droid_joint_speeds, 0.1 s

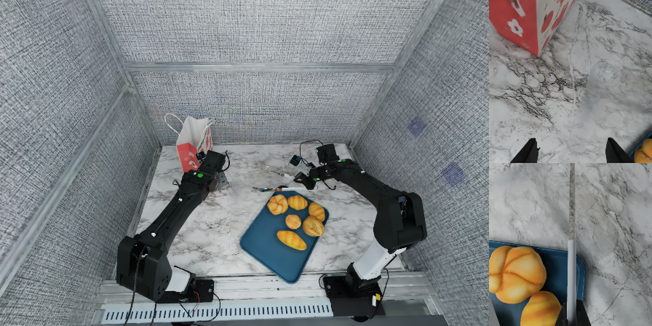R joints 11 100 75 -36 -28 -43, 399 -148 139, 33 53 -78, 87 -49 3, 6. L joints -21 81 71 -45 -13 -42, 355 205 204, 60 1 -80, 33 -91 23, 56. Camera -116 104 881, 64 -2 -77, -3 -100 1

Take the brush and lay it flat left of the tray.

[0.42, -0.46, -0.50, 0.26, 0.45, 0.45, 1.00, -0.15, 0.25, 0.54, -0.60, 0.13, -0.46, 0.42]
